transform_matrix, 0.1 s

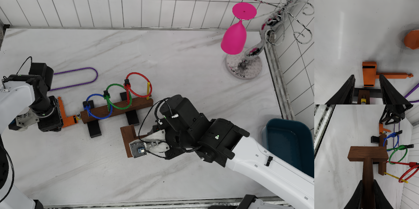R 212 -26 184, 25 53 -81, 87 24 42, 20. L 311 292 38, -3 -1 -100, 94 34 -3, 48. Camera 0 11 849, 42 -7 -90, -3 -100 6
right matrix: -0.423 0.872 0.247 0.212 0.813 0.245 0.528 -0.026 0.400 0.424 -0.813 0.184; gripper: 0.020
left matrix: -0.337 0.941 -0.029 0.311 0.942 0.336 -0.014 0.292 -0.004 -0.032 -0.999 0.038; gripper: 0.048

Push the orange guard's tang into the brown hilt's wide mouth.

right matrix: -0.422 0.872 0.247 0.212 0.814 0.245 0.526 -0.026 0.398 0.423 -0.814 0.183; gripper: 0.008
left matrix: -0.336 0.942 0.022 0.318 0.942 0.336 -0.014 0.292 -0.021 0.016 -1.000 0.031
